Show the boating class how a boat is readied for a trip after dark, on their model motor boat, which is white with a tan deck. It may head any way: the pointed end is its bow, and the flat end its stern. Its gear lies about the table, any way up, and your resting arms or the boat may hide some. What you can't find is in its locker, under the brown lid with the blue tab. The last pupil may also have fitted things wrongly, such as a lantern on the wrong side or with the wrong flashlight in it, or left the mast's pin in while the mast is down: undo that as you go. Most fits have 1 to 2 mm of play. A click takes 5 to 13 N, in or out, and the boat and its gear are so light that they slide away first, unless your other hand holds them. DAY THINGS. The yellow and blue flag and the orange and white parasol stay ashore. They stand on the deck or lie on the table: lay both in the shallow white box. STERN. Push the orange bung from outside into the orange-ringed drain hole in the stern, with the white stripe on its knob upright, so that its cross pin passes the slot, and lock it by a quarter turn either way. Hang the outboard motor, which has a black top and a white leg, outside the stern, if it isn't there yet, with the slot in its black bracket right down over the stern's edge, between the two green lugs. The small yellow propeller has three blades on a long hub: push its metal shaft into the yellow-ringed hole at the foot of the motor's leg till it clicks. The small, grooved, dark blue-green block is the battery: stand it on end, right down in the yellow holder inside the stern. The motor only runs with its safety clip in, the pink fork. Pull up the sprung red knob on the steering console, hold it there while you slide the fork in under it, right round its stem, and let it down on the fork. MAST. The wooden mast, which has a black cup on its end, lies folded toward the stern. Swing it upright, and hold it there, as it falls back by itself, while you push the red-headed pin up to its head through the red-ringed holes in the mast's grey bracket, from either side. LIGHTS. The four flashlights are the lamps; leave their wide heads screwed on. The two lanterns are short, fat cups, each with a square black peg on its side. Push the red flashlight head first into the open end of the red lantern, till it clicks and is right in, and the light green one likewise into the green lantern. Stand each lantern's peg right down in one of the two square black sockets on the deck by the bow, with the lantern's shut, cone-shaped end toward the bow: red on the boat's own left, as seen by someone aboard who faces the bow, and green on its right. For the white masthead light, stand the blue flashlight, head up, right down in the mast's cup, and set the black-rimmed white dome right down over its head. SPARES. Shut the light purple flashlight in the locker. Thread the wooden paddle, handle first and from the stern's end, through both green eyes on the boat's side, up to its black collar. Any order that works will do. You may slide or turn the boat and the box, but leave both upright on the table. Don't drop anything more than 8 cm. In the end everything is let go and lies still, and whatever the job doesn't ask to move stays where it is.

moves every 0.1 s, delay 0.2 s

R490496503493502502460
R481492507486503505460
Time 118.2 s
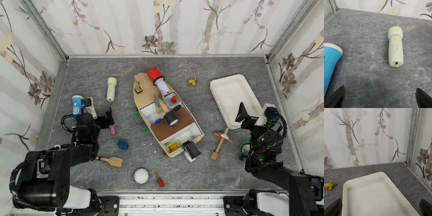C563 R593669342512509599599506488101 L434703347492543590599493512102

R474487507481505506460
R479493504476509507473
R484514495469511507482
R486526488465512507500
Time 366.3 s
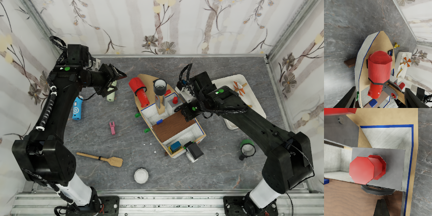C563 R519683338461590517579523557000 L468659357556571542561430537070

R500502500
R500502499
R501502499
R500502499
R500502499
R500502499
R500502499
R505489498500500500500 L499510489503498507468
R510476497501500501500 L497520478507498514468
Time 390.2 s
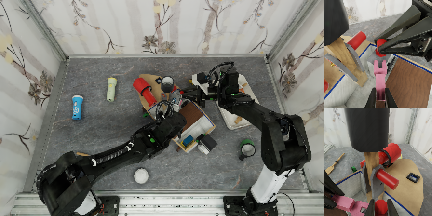C563 R518667349403523511512501599017 L520679334530548582594501465014

L505507509
L505508509
L505508512
L506507514500499502490
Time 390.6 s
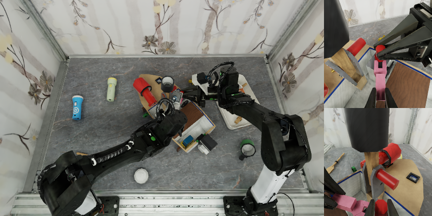C563 R519667349403523511512501599017 L521678335530548583594500465014

L505507514
R499499498 L505506515
R497499497 L504506516
R497498496 L504506516
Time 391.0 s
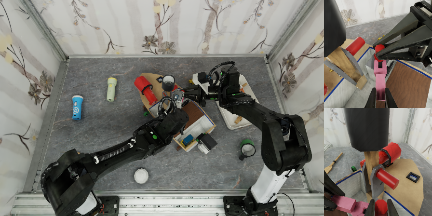C563 R519667350404524513514501599017 L521678336530548582594502465014

R496498495 L504506515
R496498494500497501490 L503505514
R495498494500496501490 L502505514
R495498494500496501490 L503505514
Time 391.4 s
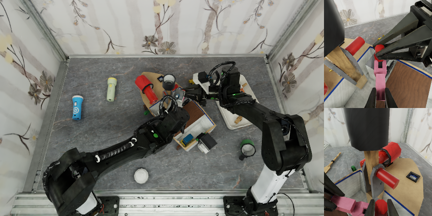C563 R520667351404524514515501599017 L522678337530549582593502464014

R496498494500496501490 L503506514
R496498494500496501490 L503506513
R496499494500497501490 L503506513
R496499494500497501490 L503506513
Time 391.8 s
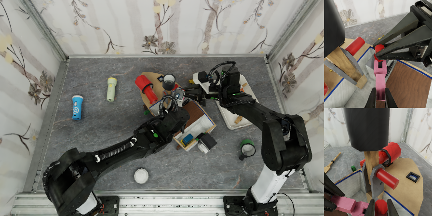C563 R520667351404524514515501599017 L522678337530549582593503464014

R496499494500497501490 L503506513
R496499494500497501490 L503506513
R496499494500497501490 L503506513
R496499494500497501490 L503506513
R496499494500497501490 L503506513
R496499494500497501490 L502505509501499500490
R496499494500497501490 L501504505
R496499494500497501490 L500503503
R496499494500497501490 L500502500500500500490
R496499494500497501490 L499502497
R496499495500497501490 L499501495
R498499495 L500501493
R500499497 L502500494
R501499498 L502501496
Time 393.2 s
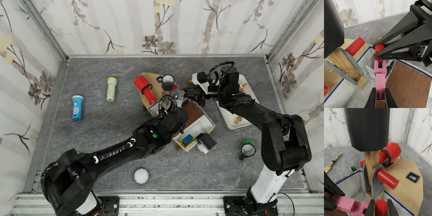C563 R519667350404524513514501599017 L521678336529549582593503465014

R502499499 L502501498
R502500499 L503501498
R502500500 L503501499
R502500500 L503501499
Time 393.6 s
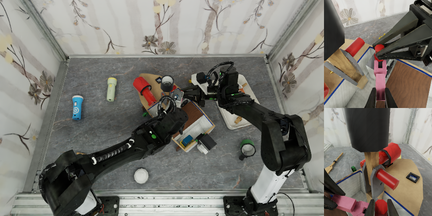C563 R518667349404524512513501599017 L520678336529550582593503464014

R502500500 L503501499
R502500501 L503501500
R502500501 L503501500
R502500501 L503501500
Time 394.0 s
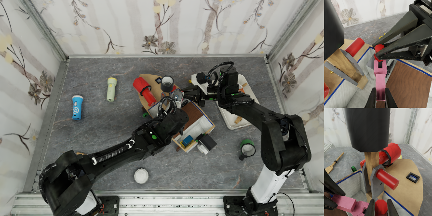C563 R518667349404524511512501599017 L520678335529550582594504465014

R502500501 L502501501
R502500502 L502500501
R502500501 L502501501
R502500501 L502500501
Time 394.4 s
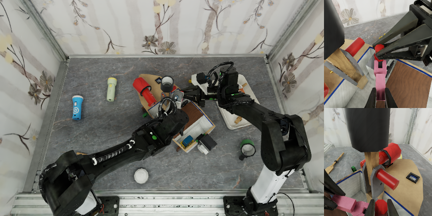C563 R518667349404524511512501599017 L520678335529549582594504465014

R502500501 L502500501
R502500501 L502500501
R502500501 L502500501
R502500501
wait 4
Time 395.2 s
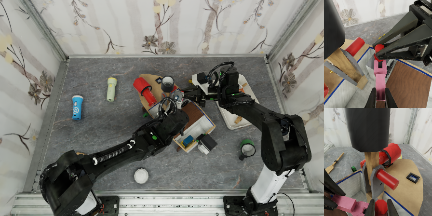C563 R519667349403523511512501599017 L521678335529549582594503465014

L499502498
L498504496500501499490
L497506494
L496506493
L496504493
L495502494
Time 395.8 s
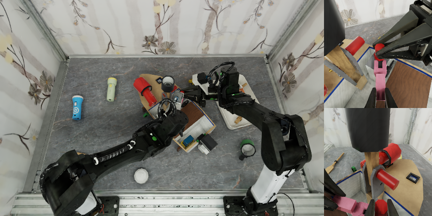C563 R519667349403523511512501599017 L521679335530548583593502465014

R500500502 L494502494
R500500502 L494503494498500502490
R500500502 L493503494498499502490
R500500502 L494502495
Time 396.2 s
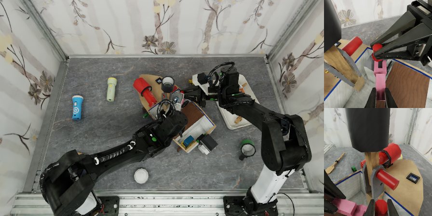C563 R519667349403523511511501599017 L522679335532547582593501464014

R500500502 L495500496
R500500502 L495499497
R500500502 L496500498
R500500502 L497501499
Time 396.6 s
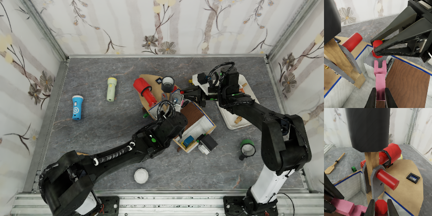C563 R519667349403523511511501599017 L521680334531548582593501464014

R500500502 L498502500
R500500502 L498501501
R500500502
R500500502
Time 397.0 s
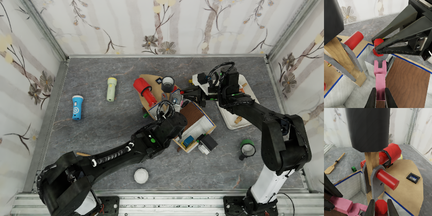C563 R519667349403523511511501599017 L520680333531549582593501464014

R500500502
R500500502
R500500502
R500500502 L500500503
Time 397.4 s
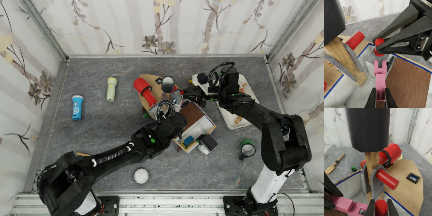C563 R519667349403523511511501599017 L520680333530549582593501464014

R500500502 L500500504
R500500502 L501500505
R500500502 L503500506
R500500502 L504500507
R500500502 L505500509500499500490
R500500502 L505500510
L506500512
R500500502 L505501512
R500500502 L504501512
R500500502 L505501513
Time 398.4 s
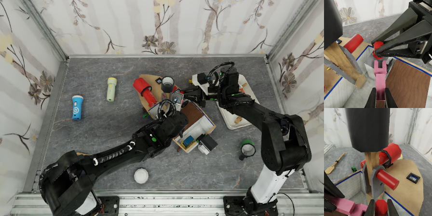C563 R519667349403523511511501599017 L521679335530548582594501465014

R500500502 L505502514
R501500502 L506502512
L506503512
L507502512
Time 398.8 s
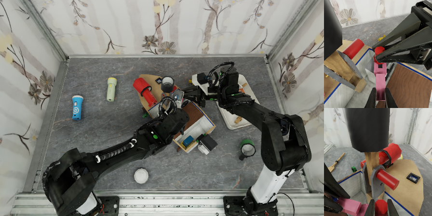C563 R519667349403523511511501599017 L522679337529548583594501466014

L506502511
L505502509
L505503506
L505503506
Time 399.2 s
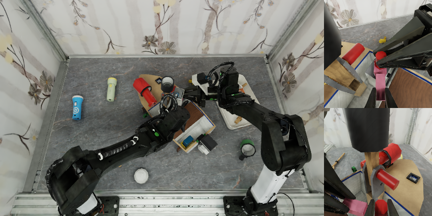C563 R518667349403523511511501599017 L522679339528548583594501467014

L505503506
L505503506
L505503504
L503502501
L503500501
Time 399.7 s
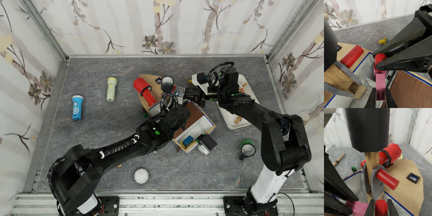C563 R518667349403523511511501599017 L523679340529548583594501467014

L502500501
hold
hold
hold
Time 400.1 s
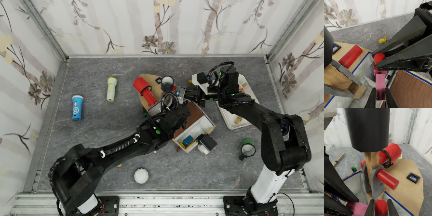C563 R518667349403523511512501599017 L523679340528549582594502466014

R500503500 L502500499
R499506500 L503501498
R499507499 L503501498
R500507500 L503500498
R500507500 L503500498
R500507500 L503500498
R500507500 L503500498
R500507500 L503500498
R500507499 L502500498
R500507499
R500507499
R500506499
R500506499
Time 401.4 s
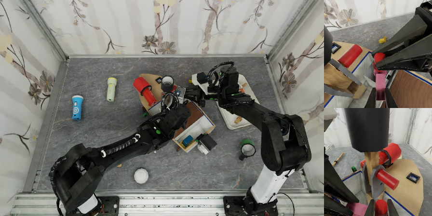C563 R519667349403523512512501599017 L523680341528549582594502466014

R500506499
R500506499
R500506499
R500506499
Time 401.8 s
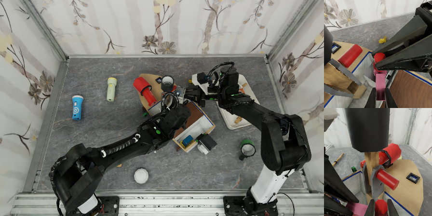C563 R518667349403523512512501599017 L523680341528549583594502466014

R500505499
R500504499
R500503499
R500503499
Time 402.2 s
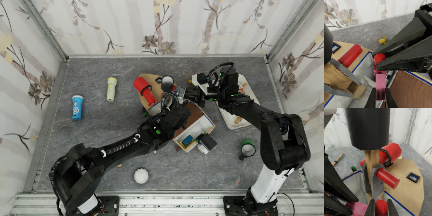C563 R518668349403523511512501599017 L523680341528549583594502467014

R500503499
R501503499
R501502499
R500502499
R500502499
R500502499
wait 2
R501501500
R501501501
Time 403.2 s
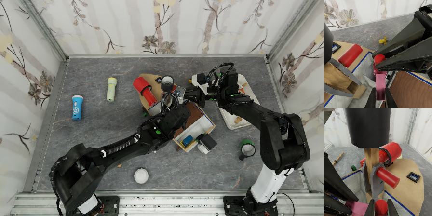C563 R519668349403523511512501599017 L523680341528549583594502467014

R501501501500501500523 L500500500500500501517
R500501501500500500523 L500500500500500501517
R500501501499501500520 L499500500500500501514
R500503500494501500500 L497500502
R500503500493502500500 L495500504
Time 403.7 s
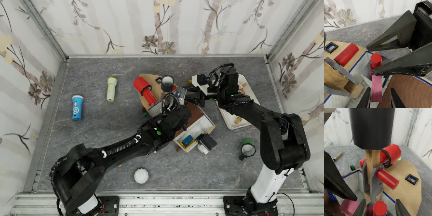C563 R518668349403522512511495599039 L524680340530549582594502465029

R500503500493502500500 L496500503
R500503500493502500500 L497500502
R501503501495502499500 L497500502
R501502501497501499500 L497500502
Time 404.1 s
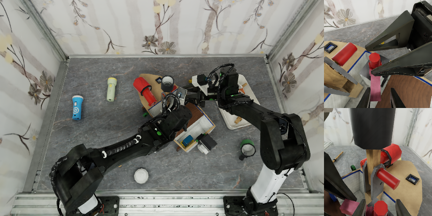C563 R519668349403522511511497599039 L524680339530549582594502465029

R501502501 L497500501
L498500501
L498500501
L498499501
L499499501
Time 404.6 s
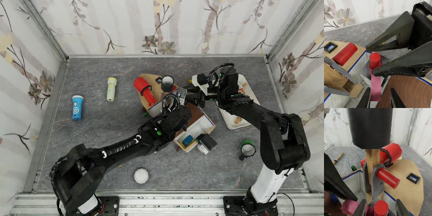C563 R519668349403522511511499599039 L524680339530549582594502465029

L499499501
L500498501
L500498501
L500498501
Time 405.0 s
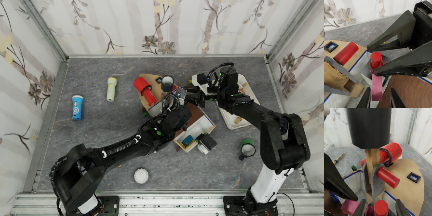C563 R519668349403523511511500599039 L524680340529549582594502465029

L500498501
hold
R513499498 L494491490
R527496496 L488485479
R536491492 L482481470500503501500
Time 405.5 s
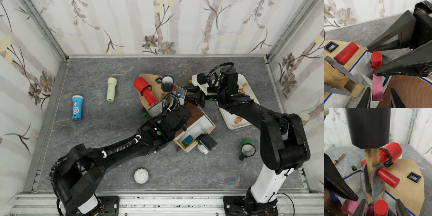C563 R519668349403523511511501599039 L523680340529549582594502465029

R540486490 L477482467499504502500
R527466486502498502500 L475493469496508506500
R514448485504496503500 L473505473493512511500
R505445488506495504500 L479514478492512512500
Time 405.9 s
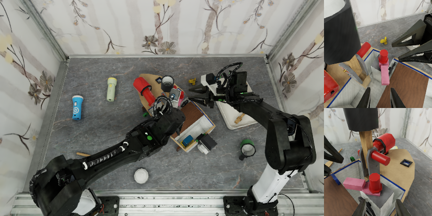C563 R529670350405527514516505599039 L517672334530547583594502465029

R501456491506495504500 L476519478490515514500
R501473491504496504500 L473520476489518515500
R501483492503497504500 L468521473488521517500
R501484494504497504500 L468519471487523517500
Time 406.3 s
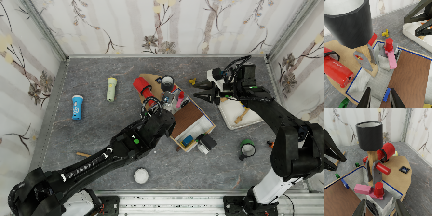C563 R531660348405527513515503599039 L508672328532554578589510456029

R501483495504497504500 L470521469487525517500
R501483495504497504500 L470525467486525518500
R501484495504498504500 L470527465485526518500
R501486497504498503500 L470527464485526518500
